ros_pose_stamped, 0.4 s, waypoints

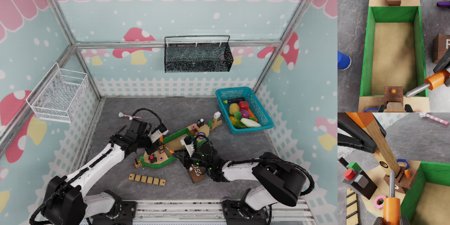R 230 15 123, 38 88 -29, 80 -47 -38, 15. L 268 92 169, 35 -61 -71, -87 -49 -2, 15. Camera -118 47 886, 63 0 -78, 0 -100 0
right_pose: {position: {x: 0.2303, y: 0.0153, z: 0.1227}, orientation: {x: -0.746, y: -0.297, z: -0.422, w: 0.420}}
right_gripper: {position: 0.0149}
left_pose: {position: {x: 0.2678, y: 0.0924, z: 0.1687}, orientation: {x: 0.795, y: -0.472, z: 0.333, w: 0.185}}
left_gripper: {position: 0.0155}

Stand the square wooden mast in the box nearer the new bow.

right_pose: {position: {x: 0.2303, y: 0.0152, z: 0.1230}, orientation: {x: -0.746, y: -0.298, z: -0.423, w: 0.419}}
right_gripper: {position: 0.0000}
left_pose: {position: {x: 0.2684, y: 0.0942, z: 0.1595}, orientation: {x: 0.799, y: -0.464, z: 0.328, w: 0.194}}
left_gripper: {position: 0.0000}
